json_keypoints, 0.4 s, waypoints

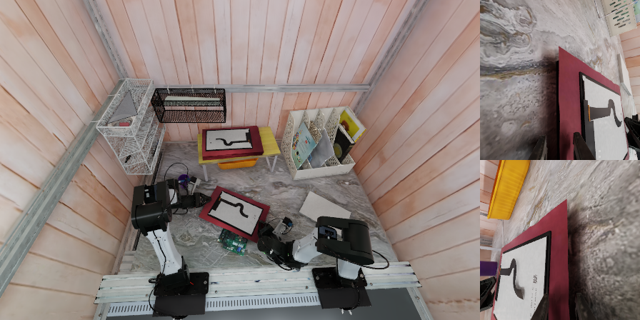R 219 -27 20, 86 23 -46, -27 -56 -79, 23. L 350 227 21, 30 -83 -48, -28 -55 78, 23. Camera -104 103 896, 62 -4 -78, -4 -100 2
{"right": {"points": [115.4, -54.2, 75.3, 224.3, -14.8, 37.3, 212.7, -38.6, 3.6]}, "left": {"points": [313.8, 326.3, 77.8, 343.8, 215.2, 37.5, 355.8, 238.9, 3.8]}}

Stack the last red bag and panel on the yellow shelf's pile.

{"right": {"points": [115.4, -53.6, 76.1, 222.9, -17.0, 33.9, 213.9, -35.7, 7.8]}, "left": {"points": [308.8, 324.2, 80.5, 338.9, 216.1, 34.9, 347.3, 234.2, 9.2]}}
